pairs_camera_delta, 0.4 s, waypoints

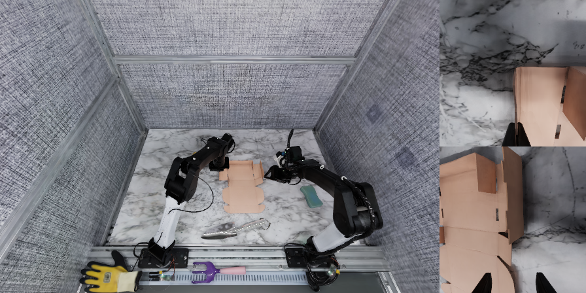R 252 154 923, -46 31 83, 88 30 37, 40. L -4 127 991, 0 54 84, 100 -3 2, 2. Camera 881, 0 -64 -77

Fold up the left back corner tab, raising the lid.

R: position x=-6 y=+6 z=-12 rotation rx=-2.2 ry=-3.1 rz=+0.4 grip=+1 | L: rotation rx=-0.2 ry=+0.0 rz=+0.2 grip=-2
